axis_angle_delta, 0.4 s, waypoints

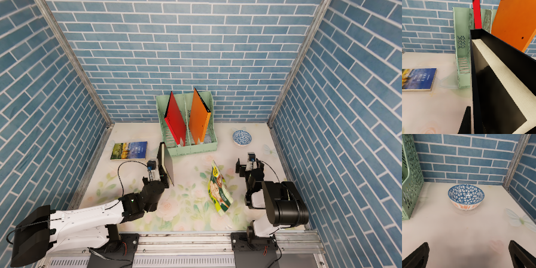R 359 -325 108, 97 -9 -21, -7 -99 11, 91. L 264 114 201, 97 -3 -24, -2 -100 8, 2. Camera -119 -56 899, 64 -2 -77, -1 -100 2

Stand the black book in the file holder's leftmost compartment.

right position: 0.0 0.0 0.0
left position: 3.6 0.5 6.1; rotation: -0.28 -0.72 0.63 9.0; gripper: 0.0
